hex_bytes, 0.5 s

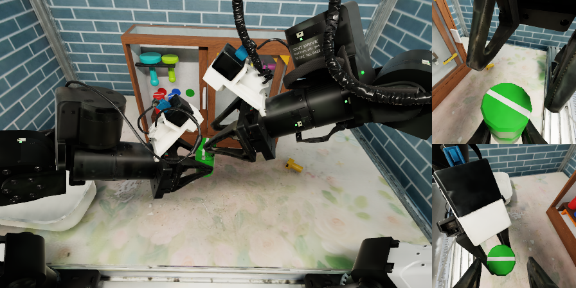R 5 230 269, -85 51 17, 19 -1 98, 50. L -15 292 267, 87 36 32, 35 -2 -94, 34. Camera 522, 2 68 74, 100 -3 0

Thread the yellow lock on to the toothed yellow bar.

61793662477A84383C78479870F8239178297B8FFF
